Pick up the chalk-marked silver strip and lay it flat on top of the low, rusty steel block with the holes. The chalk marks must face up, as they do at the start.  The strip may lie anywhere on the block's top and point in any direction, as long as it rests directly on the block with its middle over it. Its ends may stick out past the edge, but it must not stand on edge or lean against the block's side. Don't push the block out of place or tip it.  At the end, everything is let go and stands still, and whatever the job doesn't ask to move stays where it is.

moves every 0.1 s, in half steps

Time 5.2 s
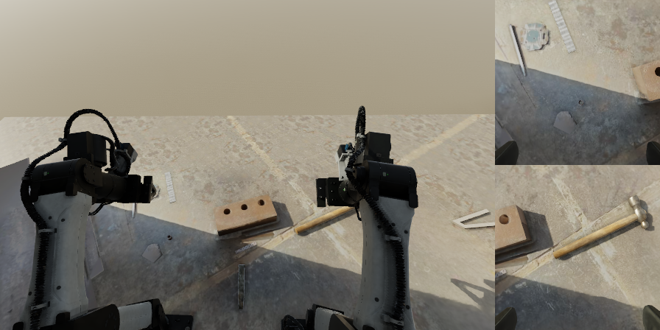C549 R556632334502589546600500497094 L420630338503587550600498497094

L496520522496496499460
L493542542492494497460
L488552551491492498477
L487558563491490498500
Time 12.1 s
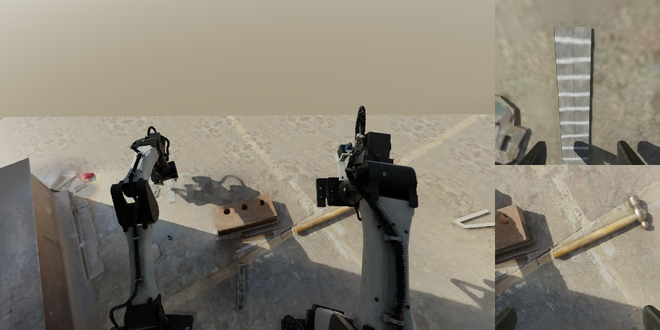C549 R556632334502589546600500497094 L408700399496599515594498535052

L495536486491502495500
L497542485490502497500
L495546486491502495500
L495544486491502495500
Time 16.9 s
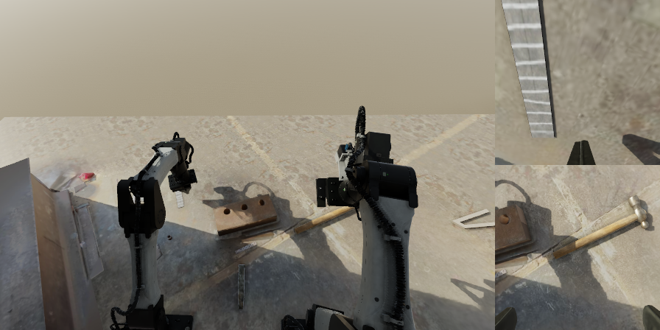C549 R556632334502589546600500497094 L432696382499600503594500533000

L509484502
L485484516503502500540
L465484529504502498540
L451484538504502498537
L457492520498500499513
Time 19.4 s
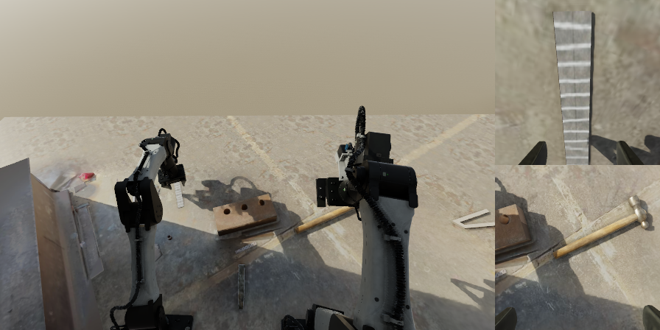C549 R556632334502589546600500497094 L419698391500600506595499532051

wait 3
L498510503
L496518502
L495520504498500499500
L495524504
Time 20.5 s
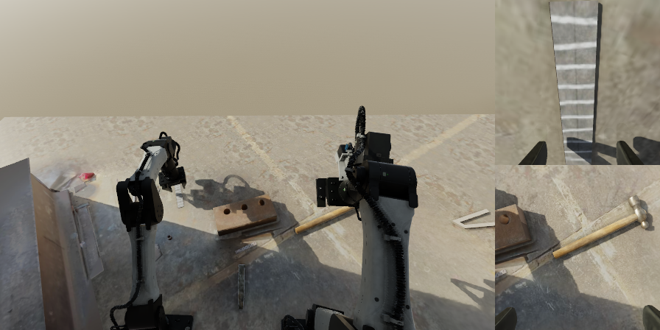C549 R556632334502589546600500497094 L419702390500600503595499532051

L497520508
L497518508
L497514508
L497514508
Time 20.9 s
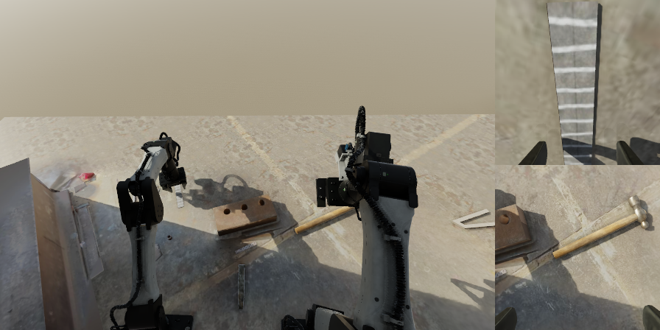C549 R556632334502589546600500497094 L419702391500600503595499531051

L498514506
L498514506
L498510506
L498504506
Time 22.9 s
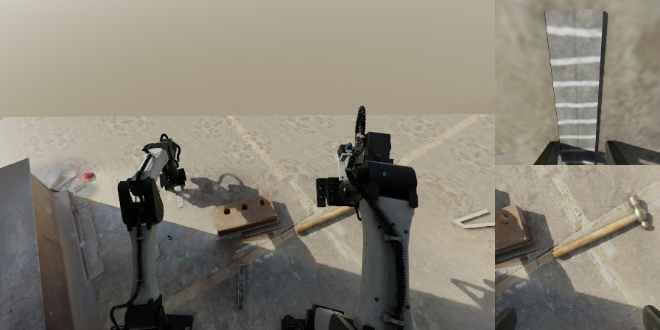C549 R556632334502589546600500497094 L418705391500600503595499532030

L500502500500500500482
L503502500500500500492
L503502500500500500492
L501502498500500500493
hold
L502504497
L502504497
L502504497
L500500500
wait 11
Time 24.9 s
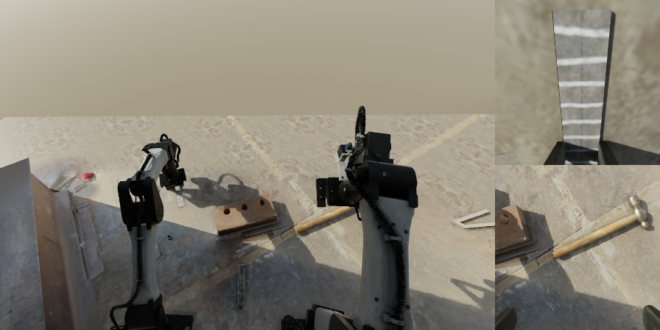C549 R556632334502589546600500497094 L418705391500600503595499532025

hold
L502474501502500501475
L504448501
L530416488
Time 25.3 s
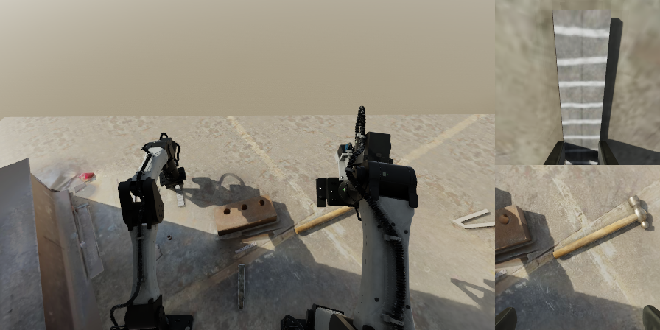C549 R556632334502589546600500497094 L418703393500600505595498532025

L554390469
L575400449
L590398446
L589394447504498501490
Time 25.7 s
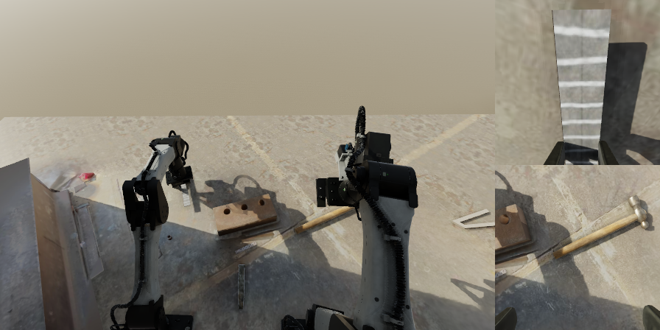C549 R556632334502589546600500497094 L429698388500600501596499529025

L583406448507494501490
L578422449507492501490
L576434447507492501490
L580438458513494500490
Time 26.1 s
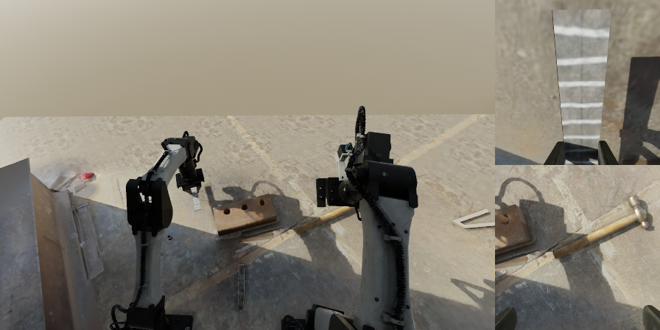C549 R556632334502589546600500497094 L442694380500600497596501529025

L582438465517494498490
L583436468520492497490
L583438471520492497490
L583440468518492496490
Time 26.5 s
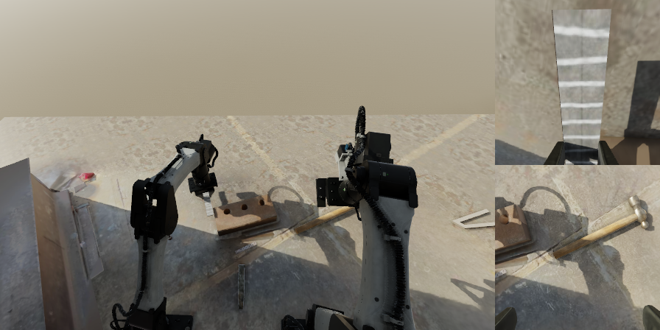C549 R556632334502589546600500497094 L455692374500600498596501529025

L581444467518492496490
L581448464516492495490
L581448464516492495490
L581448467516492495490
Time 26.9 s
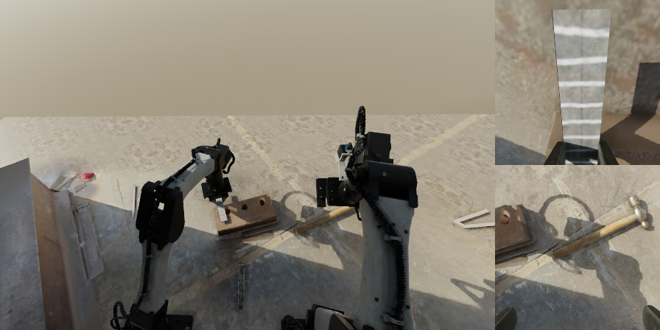C549 R556632334502589546600500497094 L468692368500600500596501529025

L581448464516492495490
L582450462516492495490
L578450461516492495490
L551450476516490495490
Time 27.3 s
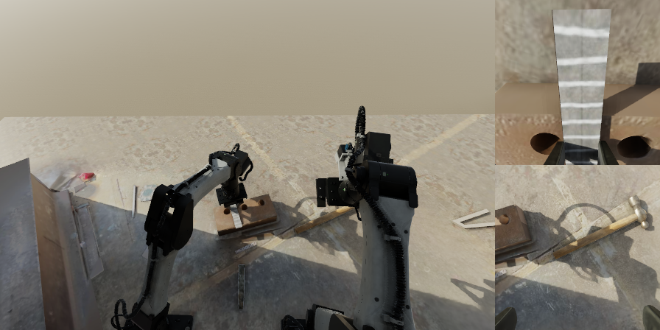C549 R556632334502589546600500497094 L482693361500600501596500528025

L541454479515490494490
L536458483515490494490
L537460481515492494490
L539460482514494495490
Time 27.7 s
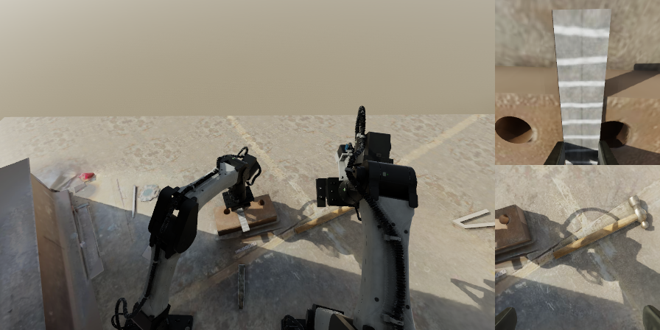C549 R556632334502589546600500497094 L488694359500600502595499531025

L532458484514496495490
L519466489511496496490
L505474496508496496490
L498478499507496498490
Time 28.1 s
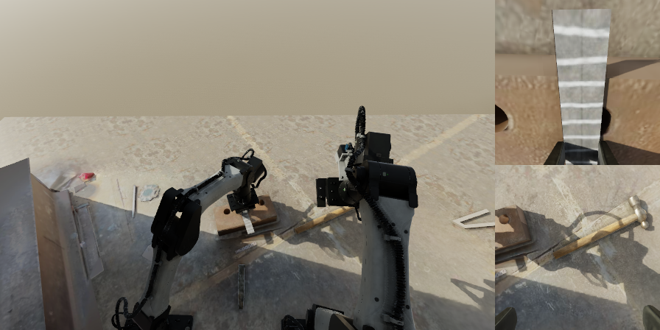C549 R556632334502589546600500497094 L491694357501600503595498530025

L498484499506496499490
L498490499504496501490
L498496499502496501490
L498498499
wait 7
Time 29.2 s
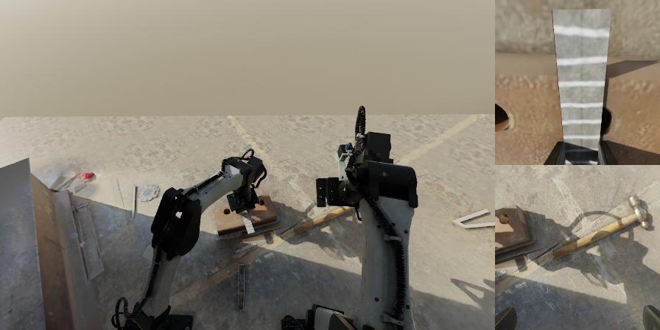C549 R556632334502589546600500497094 L491694357500600503595499532025

hold
L498494499502500501540
L498490499502500501540
L498470499502500501540
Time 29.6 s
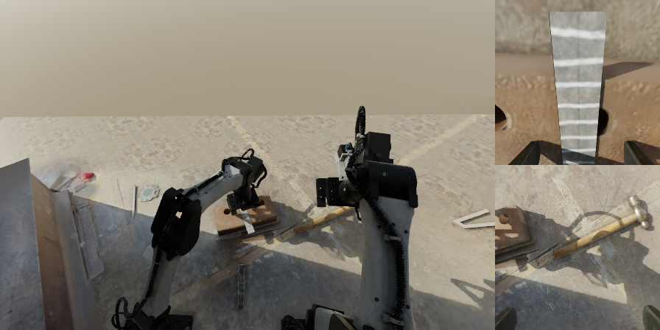C549 R556632334502589546600500497094 L491694358501600504594498533065

L495452496500502503532
L488414486500502503526
L480384474500504503511
L469380456
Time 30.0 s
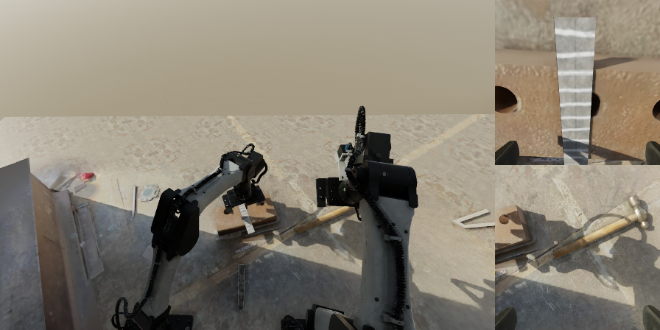C549 R556632334502589546600500497094 L491687358501600504594498533093

L460378444
L467396454
L477420467
L484446478
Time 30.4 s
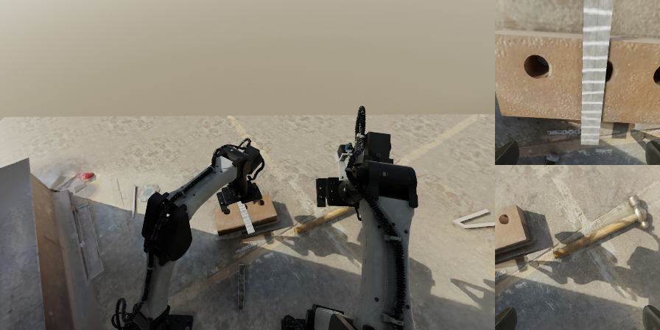C549 R556632334502589546600500497094 L489678354501600503594498533093

L488458483
L488458486
L490460490
L494466495
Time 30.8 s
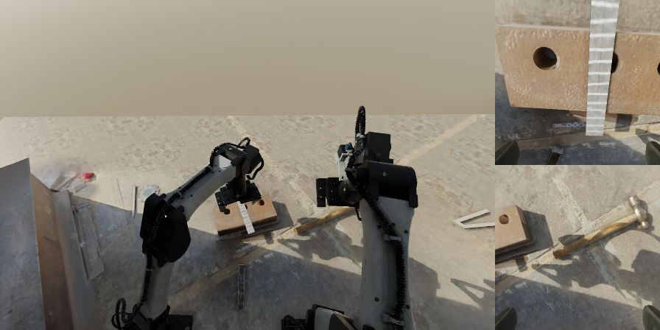C549 R556632334502589546600500497094 L487674352500600503594499533093

L497480498
L497496500
L499506502
L499508502
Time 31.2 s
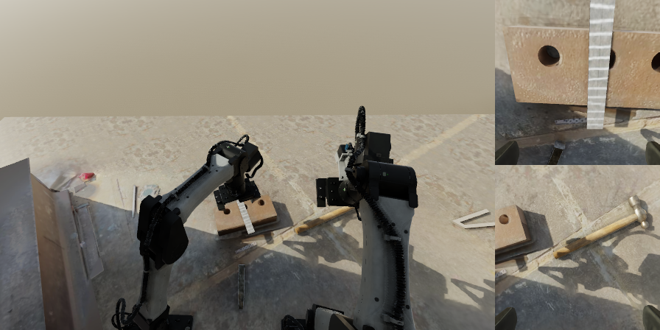C549 R556632334502589546600500497094 L487672351500600504595498532093

L499508502
L499506502
L500508500
L502508501
L500506500
L500506500
L502506501
L500506500
L500506500
L502506501
L502506501
L502506501
L502506501
L502506501
L500504503
L500504503
L500504503
L502504501
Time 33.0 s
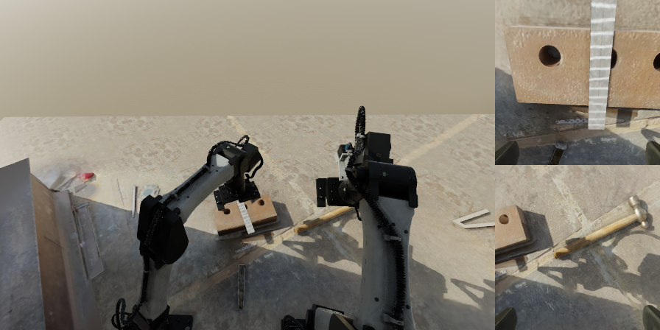C549 R556632334502589546600500497094 L487672351500600504595499532093

L500504503
hold
hold
hold
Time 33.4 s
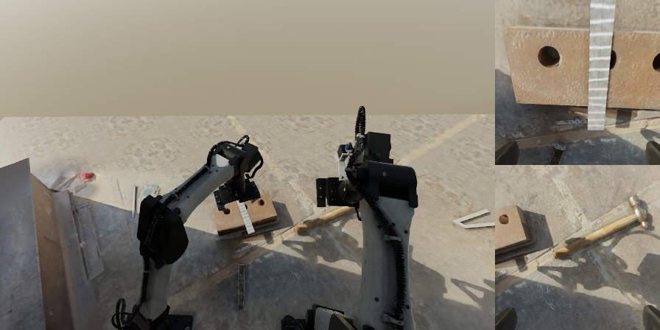C549 R556632334502589546600500497094 L487672352500600504595499532093

hold
hold
hold
hold
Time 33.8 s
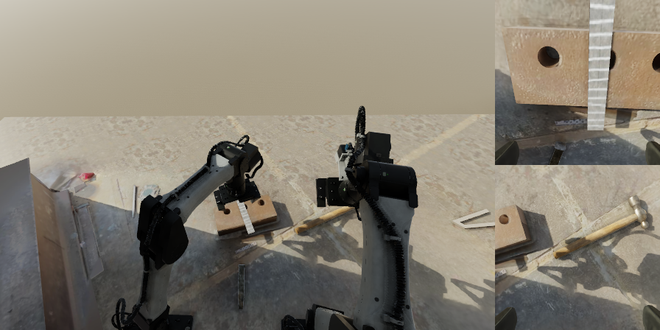C549 R556632334502589546600500497094 L487672352500600504595498532093

done
